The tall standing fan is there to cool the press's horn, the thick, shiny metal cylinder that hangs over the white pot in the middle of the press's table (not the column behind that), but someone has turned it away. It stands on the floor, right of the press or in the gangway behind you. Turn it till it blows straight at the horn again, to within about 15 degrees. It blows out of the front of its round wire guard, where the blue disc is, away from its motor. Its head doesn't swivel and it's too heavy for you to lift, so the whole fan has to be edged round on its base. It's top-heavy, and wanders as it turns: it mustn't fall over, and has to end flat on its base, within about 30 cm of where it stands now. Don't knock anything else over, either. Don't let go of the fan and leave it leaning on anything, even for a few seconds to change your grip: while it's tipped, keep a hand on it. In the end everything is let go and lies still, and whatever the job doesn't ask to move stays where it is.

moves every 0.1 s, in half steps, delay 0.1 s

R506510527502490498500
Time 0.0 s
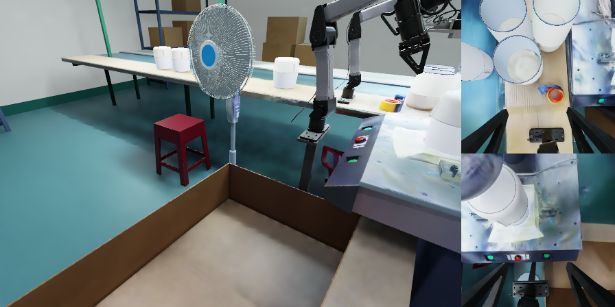C529 R642533433538589473442500418092 L742532579539588473443500418092

R511518557503480495500
R517524582502472491500
R516508570499476488500
R522506569500474484500
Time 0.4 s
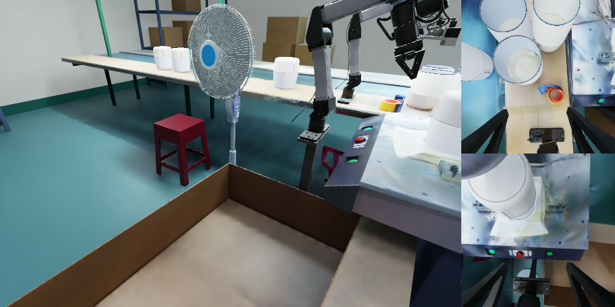C529 R642538440538590478449501414092 L742532579539588473443500418092

R528512569503472485500
R532526585507466486500
R527514566505474487500
R525512566505474485500
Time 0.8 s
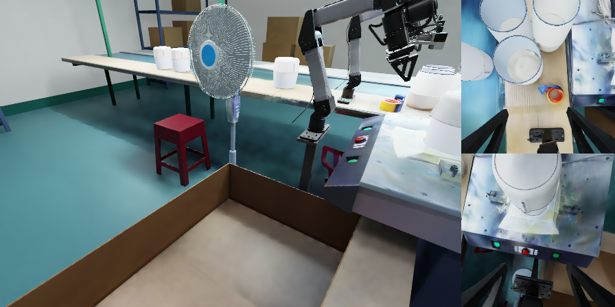C529 R645542451543589485462503408092 L742532579539588473443500418092

R527514572507472484500
R528522588509468486500
R521510565509478486500
R521510563509478486500
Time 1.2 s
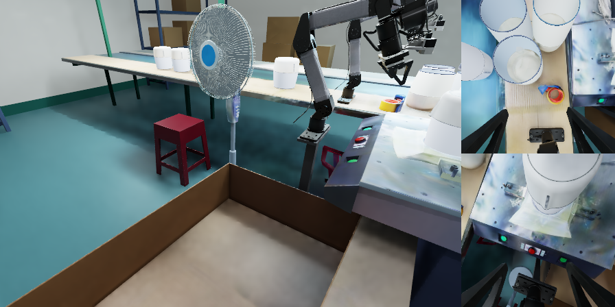C529 R647546462546588493477505403092 L742532579539588473443500418092

R520514569509476486500
R520524588511468487500
R517524594513466487500
R515522593513466487500
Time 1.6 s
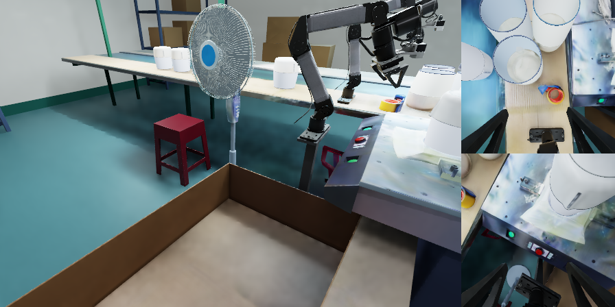C529 R649551472548587502491507401092 L742532579539588473443500418092

R515522593514468489500
R509520594514468489500
R505520593514468489500
R501520592514468489500
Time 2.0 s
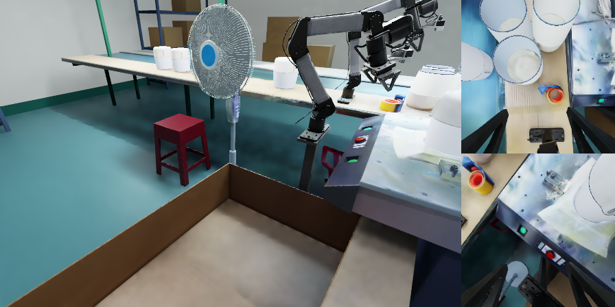C529 R649557486548587514510510401092 L742532579539588473443500418092

R494520592514468489500
R490520592514468491500
R486520591516468490500
R481520588516468490500
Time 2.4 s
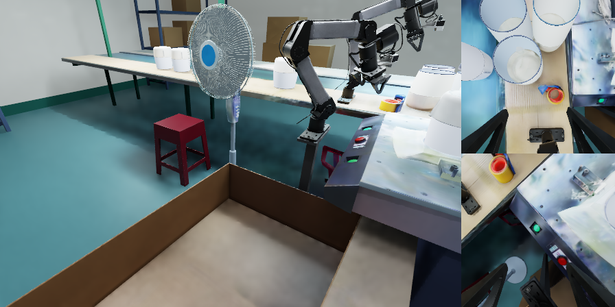C529 R647563499545586525529513405092 L742532579539588473443500418092

R477520587517468492500
R473518588517468492500
R468516585517468492500
R462518585519468492500
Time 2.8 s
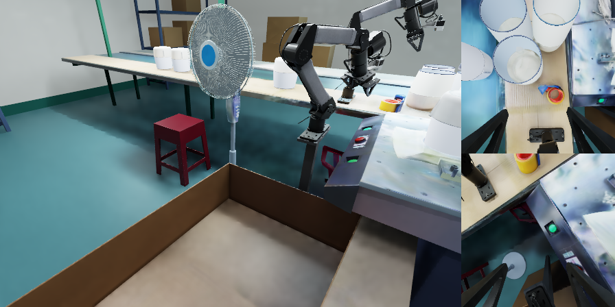C529 R642569511540584536546515413092 L742532579539588473443500418092

R461516579519470492500
R456518578519468494500
R454516576519468494500
R453516574519468494500
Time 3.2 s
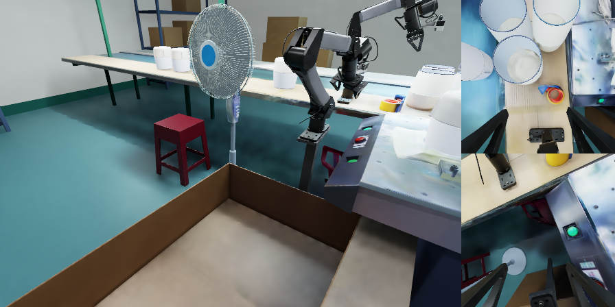C529 R634574522534582546562517423092 L742532579539588473443500418092

R449514573519468494500
R447514572519468494500
R448514567519470496500
R447514565519470496500
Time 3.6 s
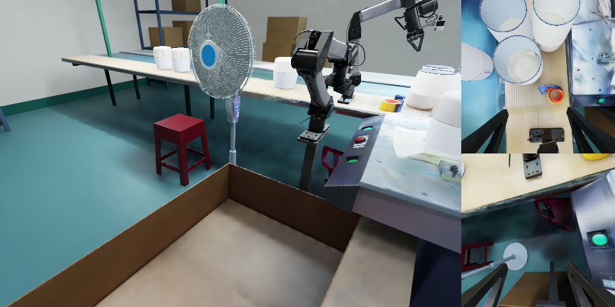C529 R624580532524580555576519438092 L742532579539588473443500418092

R445512564521470495500
R442510562521470495500
R440510561521470495500
R438510561521470495500
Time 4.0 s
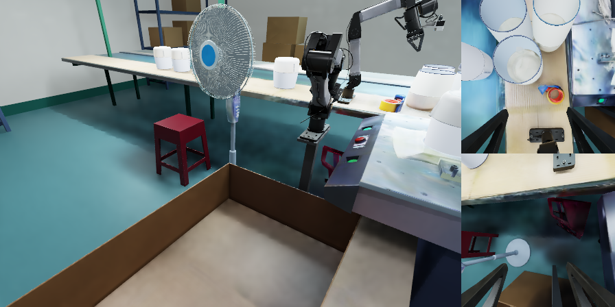C529 R614585539514577562586521454092 L742532579539588473443500418092

R440510559519472496500
R439510555519472496500
R436510554519472496500
R436508552519472496500
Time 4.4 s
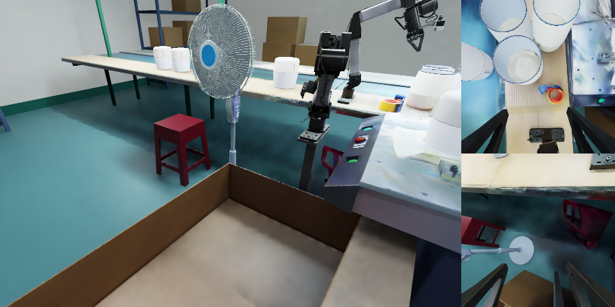C529 R602590546502574567593522472092 L742532579539588473443500418092

R432506552521472495500
R430504553524472497500
R427504549524472497500
R425502548524472497500
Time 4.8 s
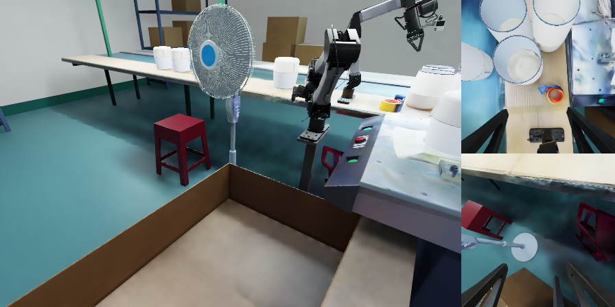C529 R590595551491572569597522491092 L742532579539588473443500418092

R422498546526472498500
R420498545526472498500
R417498541526472498500
R415496540528472498500
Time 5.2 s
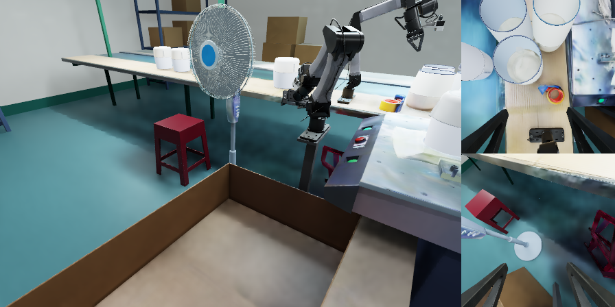C529 R577600555479569569598520509092 L742532579539588473443500418092

R414496538529472500500
R442488532527482500500
R439484530527482500500
R431486528529478500500
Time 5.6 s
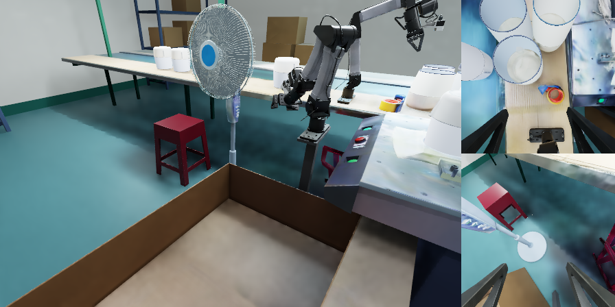C529 R565604557470566569595518524092 L742532579539588473443500418092

R413498524527472500500
R435492523525478501500
R432482526529480502500
R423476530533478503500
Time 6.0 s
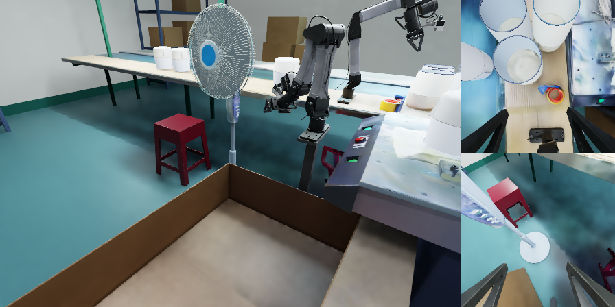C529 R555608557462563568592516536092 L742532579539588473443500418092

R405488526531472503500
R425480529528478504500
R423474532532478507500
R414476530534476507500
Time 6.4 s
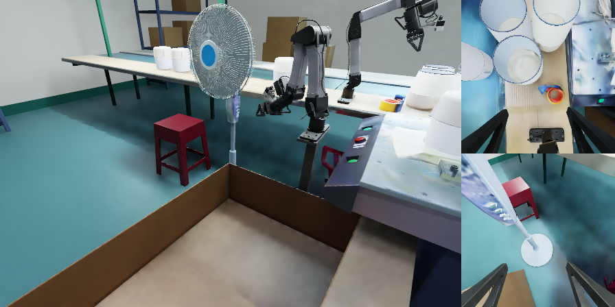C529 R544612557455560566586512549092 L742532579539588473443500418092

R404490522532474505500
R422486518528478506500
R431476522528482508500
R441476520528486508500
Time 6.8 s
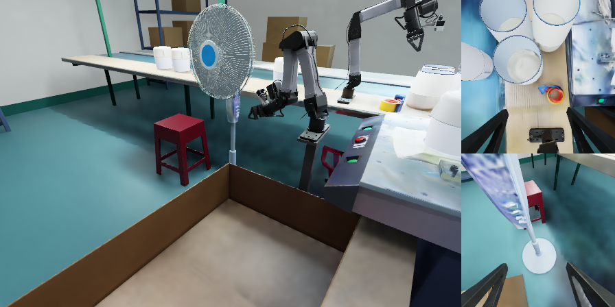C529 R533615557446555564580508560092 L742532579539588473443500418092

R440482516525486509500
R447486512522486507500
R456482514520490508500
R462480513518490506500
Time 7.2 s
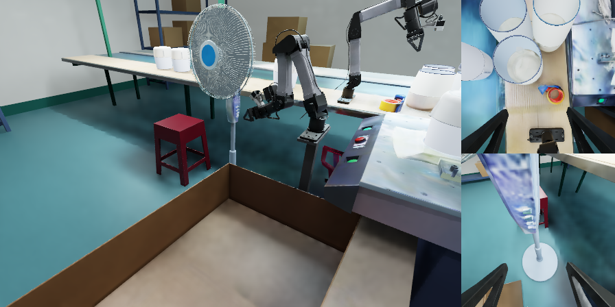C529 R526616558442550564575504565092 L742532579539588473443500418092

R463480510518490506500
R465484510515492505500
R467488508513492505500
R467488508513492505500
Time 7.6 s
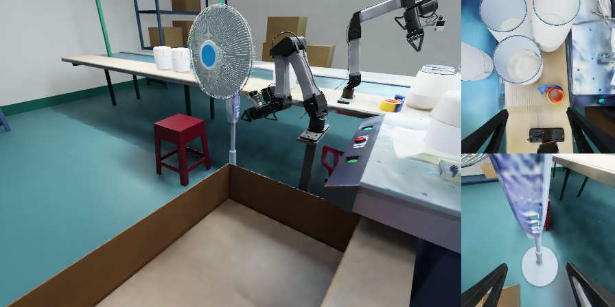C529 R523616558439547564573502568092 L742532579539588473443500418092

R473486508513494505500
R479484507512494506500
R483484506510496506500
R485484507509496504500
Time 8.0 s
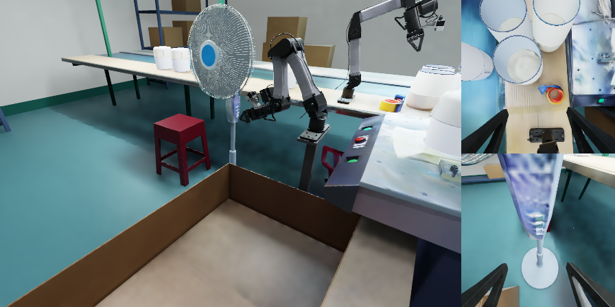C529 R521617558438546563572501570092 L742532579539588473443500418092

R485484507509496504500
R485486507509498504500
R487488505507498505500
R490492502
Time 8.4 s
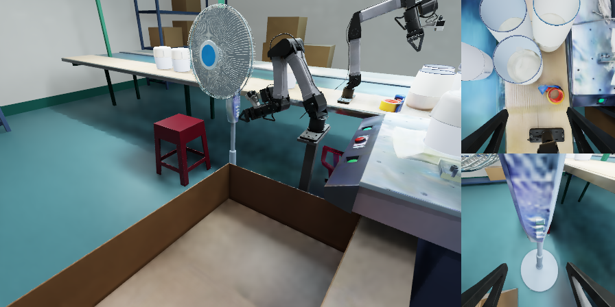C529 R520616559437544564571500570092 L742532579539588473443500418092

R496494501
R498496502
hold
hold
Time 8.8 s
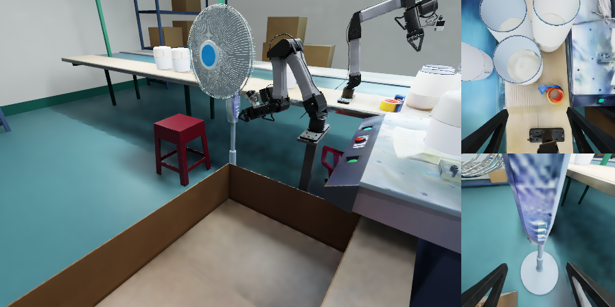C529 R519615559436542564571500571092 L742532579539588473443500418092

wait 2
R480502521505500505500
R458504540511502512500
R453504544513502513500
R454500541514502515500
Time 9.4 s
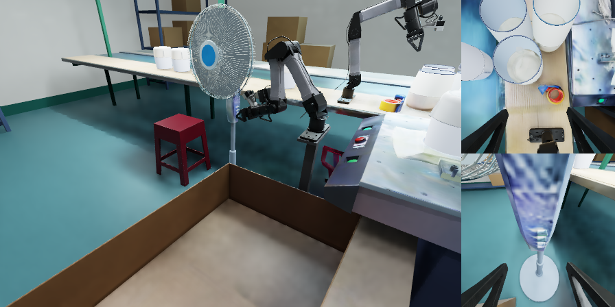C529 R515616564435538565571499571092 L742532579539588473443500418092

R461494538514502515500
R464492539514502515500
R468494532511502514500
R480494519506502509500
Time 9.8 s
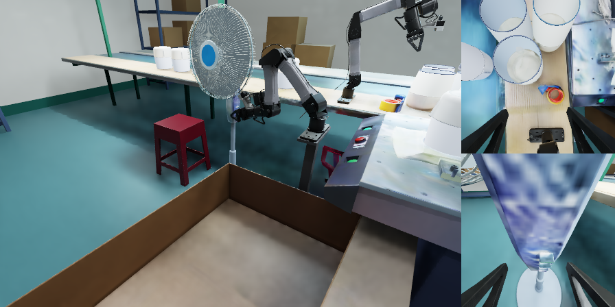C529 R508616570432529568570499571092 L742532579539588473443500418092

R485496516504502507500
R487496513504502507500
R487500515504502507500
R489504513501502506500
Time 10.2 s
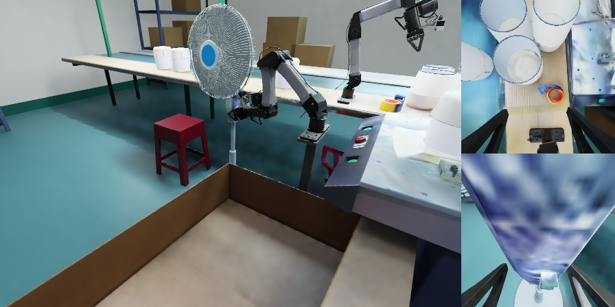C529 R504615573431524569570498571092 L742532579539588473443500418092

R490502510501502506500
R489500513502502508500
R488502511501502506500
R492502508
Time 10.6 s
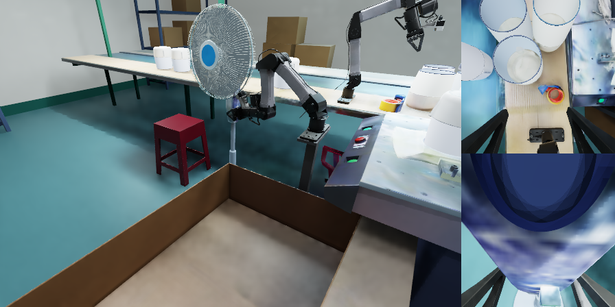C529 R503615575431520569571498571092 L742532579539588473443500418092

R493504506
R495504505
R495504505
R495504505
R495504505
R495504505
R495504503
R495504503
R495504503
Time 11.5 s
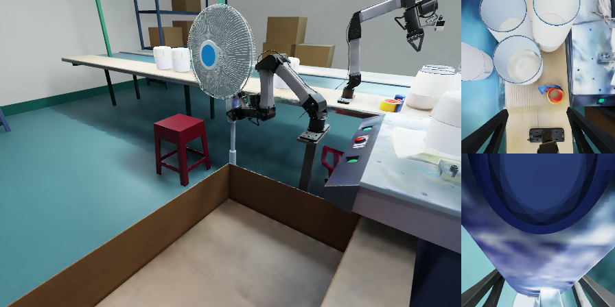C529 R502615576431519570571498570092 L742532579539588473443500418092

R495504503
R495504503
R495504503
R495504503496500501460
R495504503496500501460
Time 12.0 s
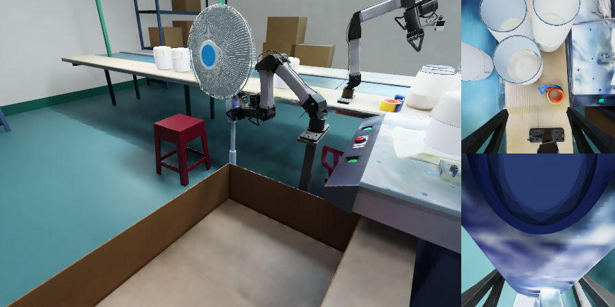C529 R502615576431519570571498570083 L742532579539588473443500418092

R495504503496500501460
R494504501497500503460
R494504501497500503460
R495504503497500503460
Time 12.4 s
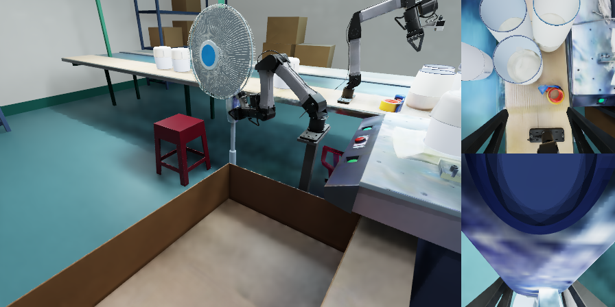C529 R503615576432519571572498570061 L742532579539588473443500418092

R494504501
R494504501
R494504501
R494504501
R494504501
R494504501
R494504501
R494504501
R494504501
R494504501
R492504502
R492504502
R494504501
R476500512494496501490
R462498521494494499490
R446494531493492497490
R434494536493490495490
R430496534490488494490
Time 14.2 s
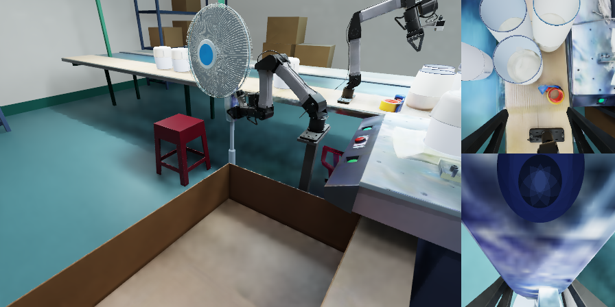C529 R500614579432517571572498570061 L742532579539588473443500418092

R431498530490486492490
R456506522490480492490
R479510515490476492490
R502514516490468494490
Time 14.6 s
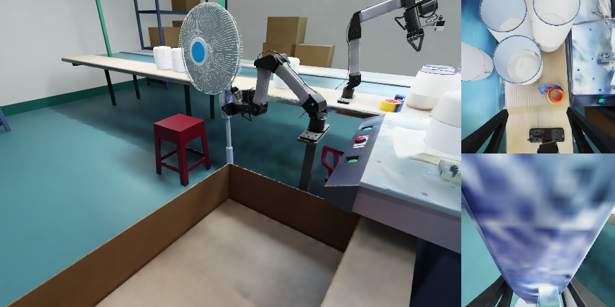C529 R493611586431517570571497571061 L742532579539588473443500418092

R512514518488460494490
R515514521491456496490
R513512520491456496490
R507512515491454496490
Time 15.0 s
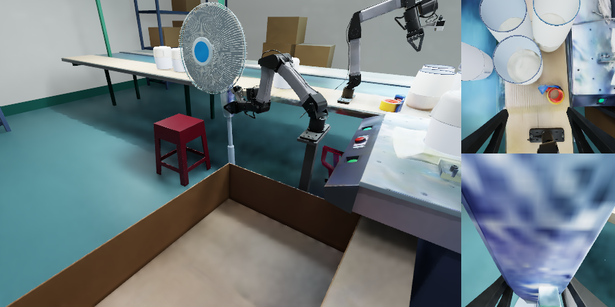C529 R495611590422518560561498579061 L742532579539588473443500418092

R502512510491456498490
R497512507494456499490
R495512505494458499490
R500510510494460499490
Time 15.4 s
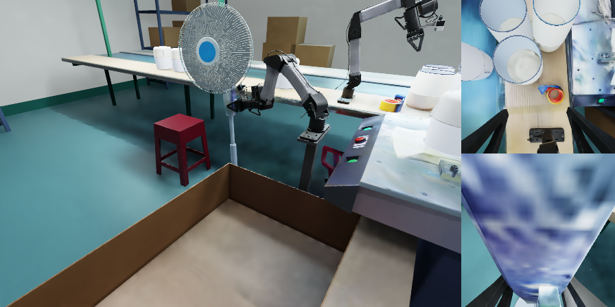C529 R499611595413518546547498588061 L742532579539588473443500418092

R503512514494462499490
R506512519494464499490
R510512524494466499490
R513512528493468497490
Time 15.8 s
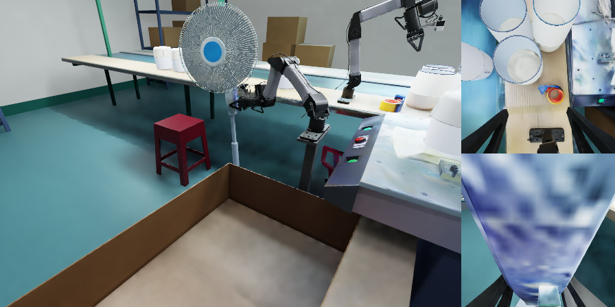C529 R501611599407516531532498595061 L742532579539588473443500418092

R513512532493470497490
R514512536493474497490
R515510538495476497490
R512510536495476497490
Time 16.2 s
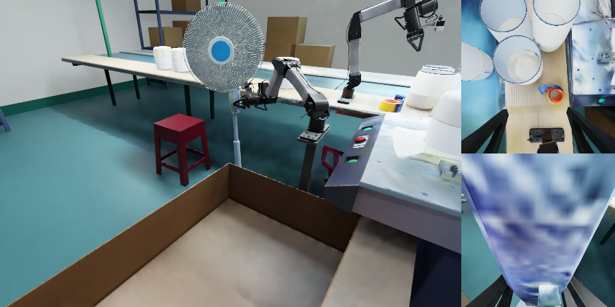C529 R506611606402515517517500599061 L742532579539588473443500418092

R508508533497476495490
R503506530499474496490
R501506531501474496490
R512512508501486494490
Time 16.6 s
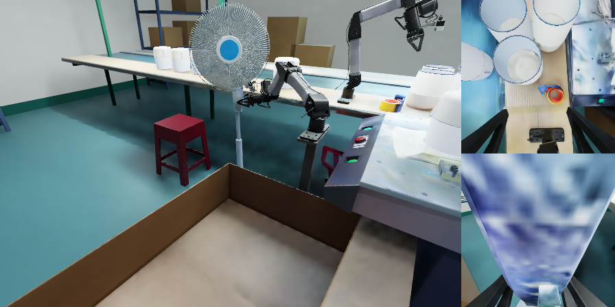C529 R510611613401513503503502600061 L742532579539588473443500418092

R527518486502500491490
R540524470502510489490
R543524464502514489490
R531522466499516488490
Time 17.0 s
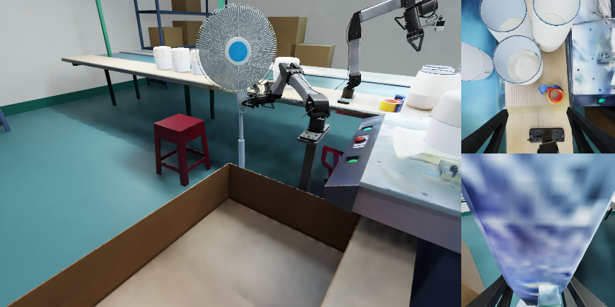C529 R519613612401511498498500600061 L742532579539588473443500418092

R517516467499518486490
R489508480496516484490
R490508482495510489490
R485506489496506491490
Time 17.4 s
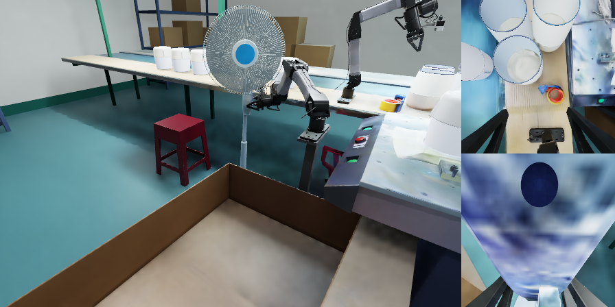C529 R525615608401514504504498600061 L742532579539588473443500418092

R483506488496504493490
R483506488496504493490
R483506489496504493490
R483506489496502493490
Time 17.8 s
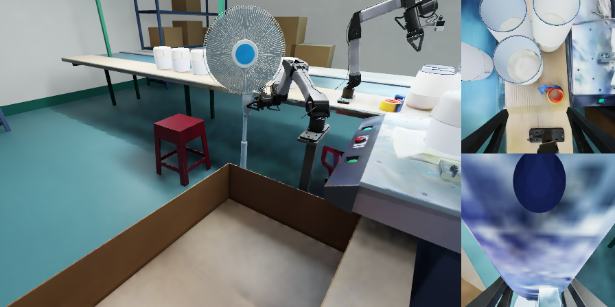C529 R525615608401514505505499600061 L742532579539588473443500418092

R483506489496502493490
R483506489496502493490
R483506489496502493490
R483506489496502493490
R483506489496502493490
R483506489496502493490
R492506494494502493490
R500506500492502494490
R500506500492502494532
R498504500492502494532
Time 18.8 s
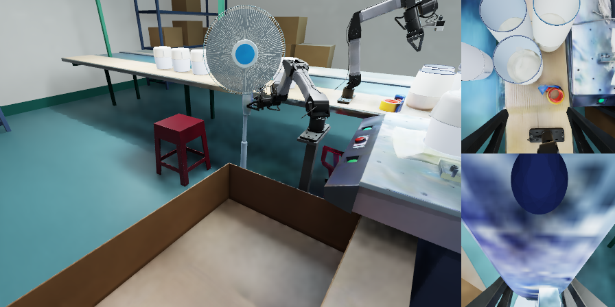C529 R525615608401515506505498600063 L742532579539588473443500418092

R498502498493500495528
R501496496493498497500
R501494496494498499500
R499494496494498499500
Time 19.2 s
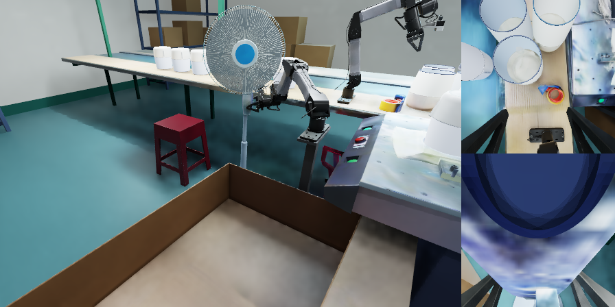C529 R525616609402517507507498600092 L742532579539588473443500418092

R529494491494500499500
R557494491494502499500
R569502488493514495500
R573508487492526494500
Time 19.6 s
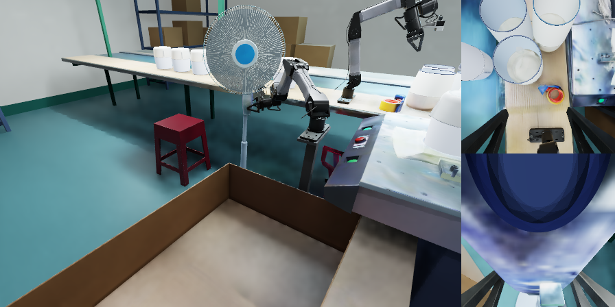C529 R526618607402520507507502600092 L742532579539588473443500418092

R561514490494538491500
R542512503498546490500
R525504511502552491500
R520492518507556494500
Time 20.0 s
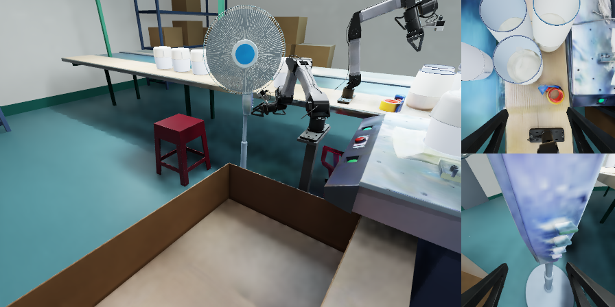C529 R534625602407529521525510596092 L742532579539588473443500418092

R510484518512558497500
R504478518515558501500
R500474518517560504500
R502470520520562506500
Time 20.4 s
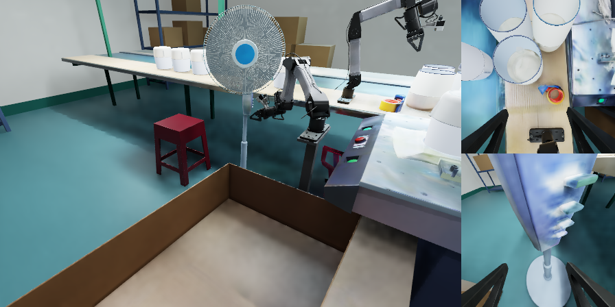C529 R534631599418538542549511586092 L742532579539588473443500418092

R502470518520564506500
R505474513520564506500
R506480509518566506500
R509486504518566506500
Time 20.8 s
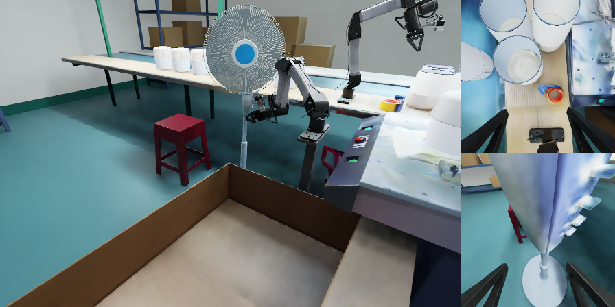C529 R530632598433538564570505571092 L742532579539588473443500418092

R511494495516568507500
R516504488512568508500
R518506481512570508500
R522504481512570508500
